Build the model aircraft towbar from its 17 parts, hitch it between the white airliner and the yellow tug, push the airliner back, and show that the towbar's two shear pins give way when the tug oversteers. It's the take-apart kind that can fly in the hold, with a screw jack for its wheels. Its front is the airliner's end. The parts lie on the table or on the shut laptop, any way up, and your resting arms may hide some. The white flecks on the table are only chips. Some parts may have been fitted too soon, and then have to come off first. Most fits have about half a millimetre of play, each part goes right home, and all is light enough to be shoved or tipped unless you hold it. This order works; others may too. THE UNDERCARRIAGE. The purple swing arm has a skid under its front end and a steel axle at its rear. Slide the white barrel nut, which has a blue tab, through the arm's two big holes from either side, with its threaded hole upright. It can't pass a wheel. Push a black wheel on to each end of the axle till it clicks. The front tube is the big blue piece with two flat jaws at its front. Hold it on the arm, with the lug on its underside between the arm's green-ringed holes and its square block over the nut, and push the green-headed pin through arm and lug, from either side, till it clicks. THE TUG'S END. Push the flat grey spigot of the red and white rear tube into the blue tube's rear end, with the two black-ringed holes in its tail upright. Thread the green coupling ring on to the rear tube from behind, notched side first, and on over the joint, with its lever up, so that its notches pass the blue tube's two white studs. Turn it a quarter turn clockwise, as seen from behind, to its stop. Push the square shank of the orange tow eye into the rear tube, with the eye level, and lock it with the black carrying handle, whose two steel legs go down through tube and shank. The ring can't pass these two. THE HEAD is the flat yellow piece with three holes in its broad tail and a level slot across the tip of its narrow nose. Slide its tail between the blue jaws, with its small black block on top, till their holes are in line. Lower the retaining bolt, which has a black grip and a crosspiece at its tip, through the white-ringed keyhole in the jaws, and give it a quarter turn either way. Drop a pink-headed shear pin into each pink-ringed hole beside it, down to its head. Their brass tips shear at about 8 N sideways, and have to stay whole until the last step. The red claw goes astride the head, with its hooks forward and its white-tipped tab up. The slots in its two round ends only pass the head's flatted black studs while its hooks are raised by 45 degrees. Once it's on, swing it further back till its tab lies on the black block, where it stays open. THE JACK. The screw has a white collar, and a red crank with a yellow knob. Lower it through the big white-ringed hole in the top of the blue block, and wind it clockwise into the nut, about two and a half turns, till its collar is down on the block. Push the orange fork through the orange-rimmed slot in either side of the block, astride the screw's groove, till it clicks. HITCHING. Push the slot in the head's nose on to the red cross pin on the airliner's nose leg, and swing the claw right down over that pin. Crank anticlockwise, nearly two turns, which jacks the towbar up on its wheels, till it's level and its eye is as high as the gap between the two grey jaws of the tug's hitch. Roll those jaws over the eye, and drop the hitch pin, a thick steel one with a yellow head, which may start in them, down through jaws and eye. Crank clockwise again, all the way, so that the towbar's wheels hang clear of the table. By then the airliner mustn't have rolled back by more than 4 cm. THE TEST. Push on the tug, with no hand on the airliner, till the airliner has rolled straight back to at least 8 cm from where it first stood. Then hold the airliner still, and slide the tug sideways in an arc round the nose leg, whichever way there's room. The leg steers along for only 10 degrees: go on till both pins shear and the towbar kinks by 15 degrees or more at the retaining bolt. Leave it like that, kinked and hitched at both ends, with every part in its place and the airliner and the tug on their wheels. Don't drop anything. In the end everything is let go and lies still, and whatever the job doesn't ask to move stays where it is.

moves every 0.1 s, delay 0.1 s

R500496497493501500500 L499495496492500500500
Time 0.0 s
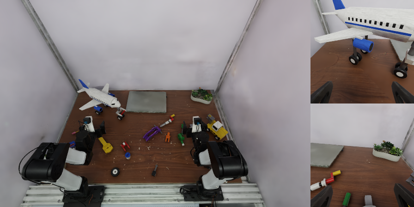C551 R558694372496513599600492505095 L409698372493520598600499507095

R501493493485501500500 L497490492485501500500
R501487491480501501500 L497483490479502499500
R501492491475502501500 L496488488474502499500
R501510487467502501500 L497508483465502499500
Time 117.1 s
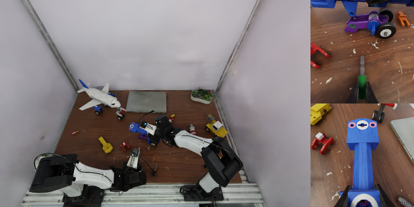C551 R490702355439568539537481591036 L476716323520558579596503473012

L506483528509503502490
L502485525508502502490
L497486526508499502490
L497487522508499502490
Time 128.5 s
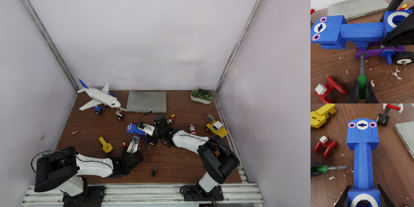C551 R487704354435567535535485593036 L473712339515551584596514474012

R501512503486500503490
R500512503486500503490
R500513502487499503490
R500514502489499502490
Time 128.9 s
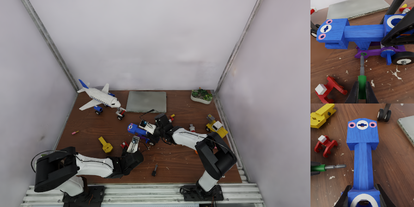C551 R488706356433568531535493593036 L473712339515551584596514474012

R500511501491499502490
R499509500493500501490
R498506500494500501490
R498505500494500501490
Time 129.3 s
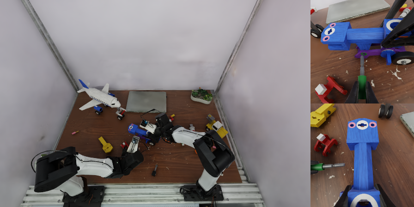C551 R488707356433568528535497594036 L473712339515551584596514474012

R499505500494500501490
R499505500495500501490
R499505500495500500490
R500504499496500500490
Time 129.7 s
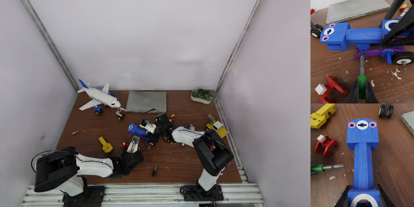C551 R488708356432569526535500594036 L473712339515551584596514474012

R500503499
R501501499
hold
hold
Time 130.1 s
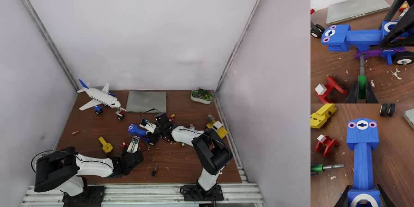C551 R488708356432569524535502594036 L473712339515551584596514474012

hold
R500502500
R500502500
R500502500
R500502500
R500502500
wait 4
L501506495502504497490
L502510490503507495490
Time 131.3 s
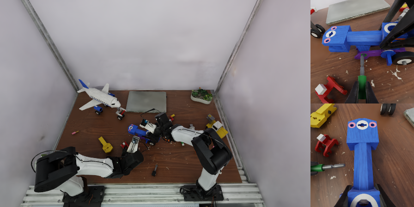C551 R488709356432569524535502594036 L473711339516551585596513474012

L502513487503508495490
L504508491503507496490
L506502499502504496490
L503501505502502498490
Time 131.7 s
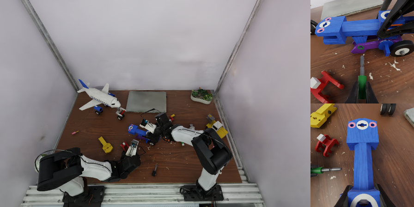C551 R488709356432569524535502594036 L473716336522549584595511469012

L499503506501502501490
L497505507
L495505508500501503490
L495506507
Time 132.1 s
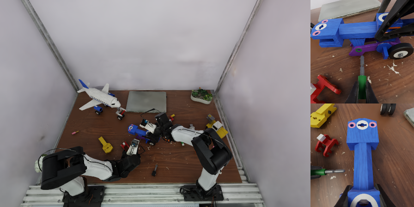C551 R488709356432569524535502594036 L473716338523549584594511468012

L496505505
L498503503
L498502502
L498501501
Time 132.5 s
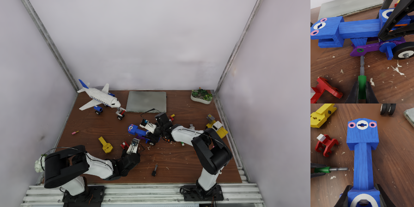C551 R488709356432569524535502594036 L473718339522549584594512468012

L497501501
L497501501
L497501501
L497502500
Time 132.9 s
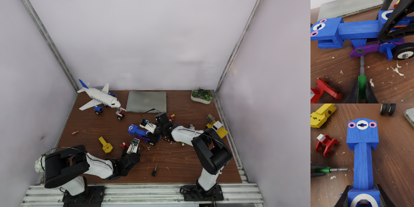C551 R488709356432569524535502594036 L473717339523549584594512467012

L497502499
L498502499
hold
hold
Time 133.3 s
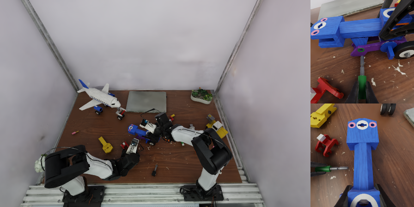C551 R488709356432569524535502594036 L472718339523549584594513467012

hold
L499500503499499501490
L500499506
L500499506
L503498506
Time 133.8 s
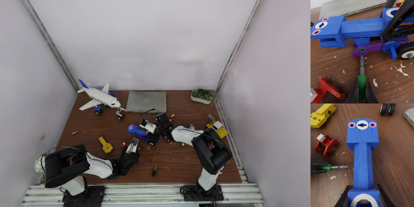C551 R488709356432569524535502594036 L471718340522550584594513468012

L505498506
L506498505
L505498504
L505497502
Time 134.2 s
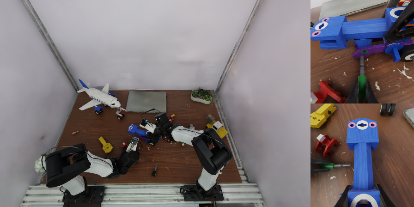C551 R488709356432569524535502594036 L471718341521550584594513468012

L504497502
L504497502
L504497502
L504497502
L502499501
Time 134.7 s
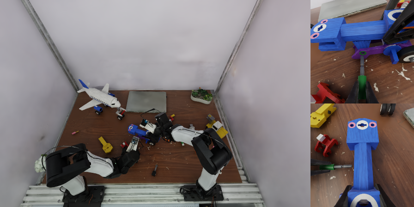C551 R488709356432569524535502594036 L472718342522550584594513468012

hold
hold
hold
hold
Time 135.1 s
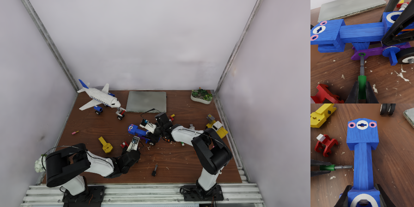C551 R488709356432569524535502594036 L473718342522550584594513468012

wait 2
L500500502
L501500503500501499490
L502500505
L503499505
L505497505
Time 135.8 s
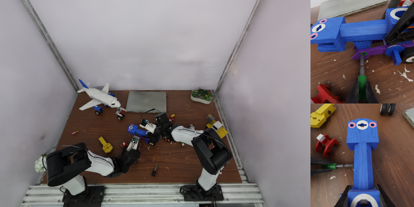C551 R488709356432569524535502594036 L472719343521551583594514468012

L507495506502501497490
L508495508503501497509
L508495509504501497500
L508494509504501496500
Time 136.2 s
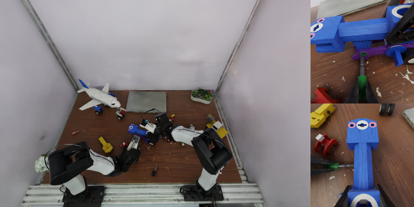C551 R488709357432569525536501593036 L472720344521552583593515467013

L508492511504500496500
R500501498 L509491512503500495500
R499501497 L509491511503500495500
R498501495 L508491512503500495500
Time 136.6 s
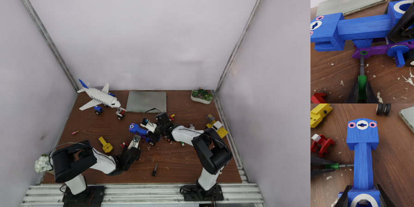C551 R489709358433569527538500593036 L473720346521551583593516467013

R497501494498498501490 L508490513503500496500
R497501494498497501490 L509489513503500495500
R497501493498497501490 L510488514504500495500
R496501492497497501490 L510488515504499495500
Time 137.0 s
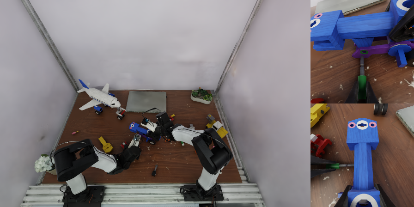C551 R489709359434569529539499592036 L473721347522552583593516466013

R495501491497497501490 L510487515504499494500
R495501491497496501490 L511486517504499494500
R495501490497496501490 L512485518504499493500
R494501489496496501490 L512485518505499493500
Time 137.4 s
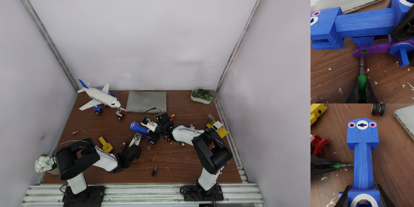C551 R490709360435569531540497591036 L474722349521553582592517465013

R493501487496495502490 L500500500500500500500
R492501486495494502490 L500500500
R493501486495494502490
R493501486495495502490
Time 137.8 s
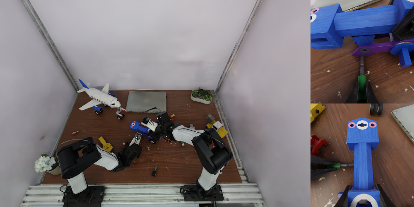C551 R490709361435569532541497591036 L474723350521553582592517465013

R493501486496495502490 L499496495501499499490
R493501486495495502490 L498494490501498498490
R493501486496495502490 L497492485502498497490
R494501487496495502490 L495490483502498496490
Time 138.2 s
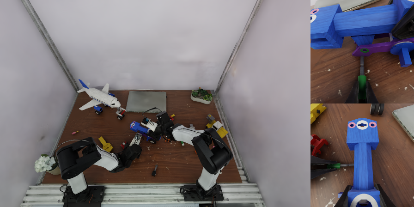C551 R490709360434569530540498592036 L473723349520553582592518466012

R496501491497497501490 L496488485502498494490
R498501495 L498487488502498494490
L499486491503497493490
R502501503 L501484492503498493490
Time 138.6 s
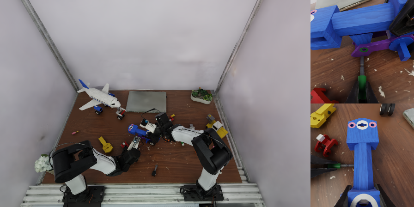C551 R488709356432569524535502594036 L471723343520554582592518466012

R504501505 L502483493504498492490
R505501506502503498490 L502482493504498492490
R505501507502503498490 L501484494504498493490
R505501508502504498490 L499486496504497494490
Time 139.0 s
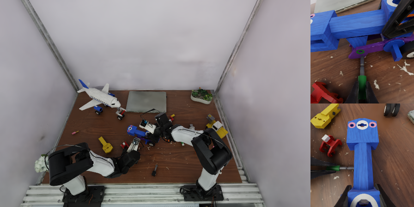C551 R487709355430568522533504594036 L472721341522553582592516465012

R506501509502504498490 L497490498503497495490
R506501509502504498490 L497492498503497496490
R505501508502504498490 L497492499503497497490
R505501508502503498490 L497492499503497497490
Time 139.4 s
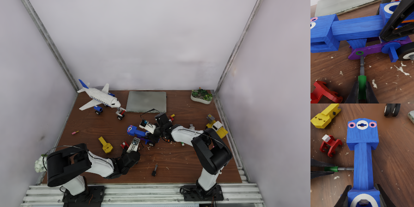C551 R487709355430568522533504594036 L472719340522552583593515466012

R505500507502503498490 L498493500502498497490
R504500507502503499490 L499495500501499497490
R503500506502502499490 L500497500
R502500505
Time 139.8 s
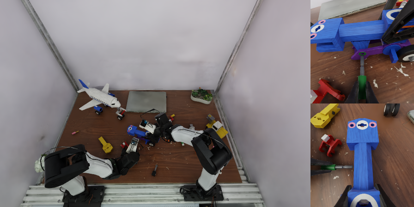C551 R487709355431569522533503594036 L472718340522550584594513467012

R502500504
R502500504
R502500503
R501500502
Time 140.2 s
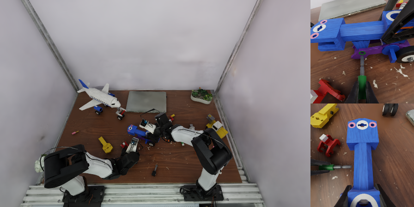C551 R487709355431569523534502594036 L472718340522550584594512468012

hold
hold
hold
hold
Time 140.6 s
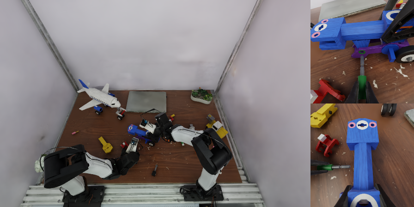C551 R487709356432569524535502594036 L472717340522550584594512468012

hold
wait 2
L499499500499501501490
L497498500498503501490
L498499501498503502490
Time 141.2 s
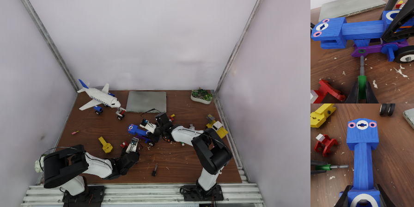C551 R488709356432569525535501594036 L472717340523549584594511467012

L499502502498502503490
L500505503497502504490
L501506504498502503490
L502504504498502503490
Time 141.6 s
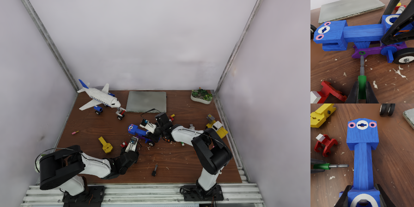C551 R488709356432569525535501594036 L471716341524550583594511466012

L503503503499502502490
L504503503
L503503503
L503502503
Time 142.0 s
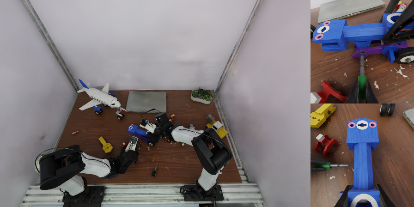C551 R488709356432569525535501594036 L471716341524550583593511466012

L503502503
L503502502
L503502501
L501502501
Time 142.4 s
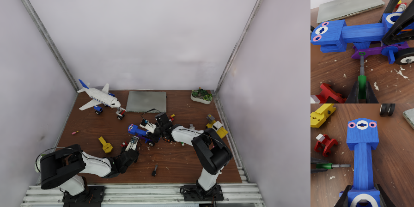C551 R488709356432569525535501594036 L472717341525551582593512465012

hold
hold
hold
hold
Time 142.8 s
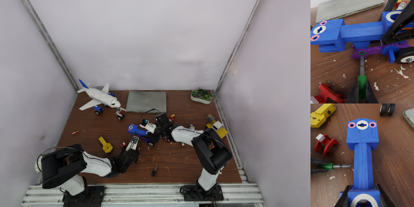C551 R488709356432569525535501594036 L472717342525551582593512464012

L501499502500501500490
L501498504500502500490
L501498505
L502499505
L503499504
L503500503
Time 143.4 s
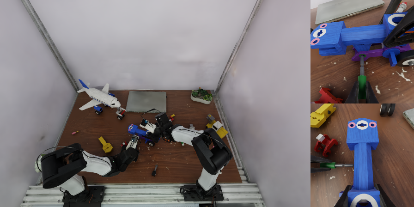C551 R488709356432569525535501594036 L472717343525551582592512464012

L502500503
L503499505
L504499507501501499509
L504499508502501498500
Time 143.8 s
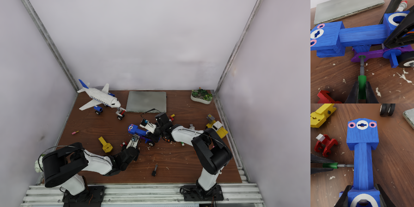C551 R488709356432569525535501594036 L472717344525552582592513463012

L505498508503501498500
L505498508503500498500
L504498509
L503498509
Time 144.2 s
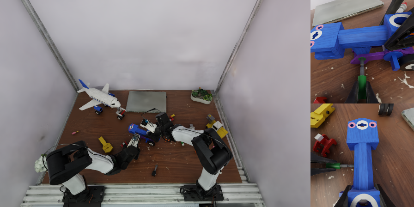C551 R488709357432569526536501593036 L473718346527550582592513462013

R498500497 L503498509
R498500497 L503498510
R498500496 L503498510
R497500495 L503498511
